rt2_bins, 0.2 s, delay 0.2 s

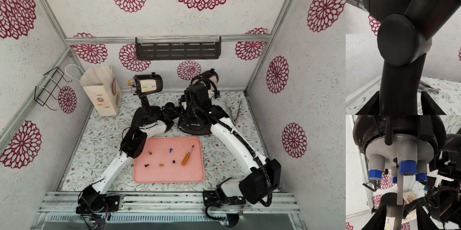R 395 -164 336, 91 14 -39, -38 -13 -92, 40. L 495 -234 152, 32 -92 21, -94 -33 -2, 53. Camera -159 -76 894, 61 0 -79, -5 -100 -3

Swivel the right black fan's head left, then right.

0 128 126 128 125 130 129 147 128 132 129 127 127 127 222
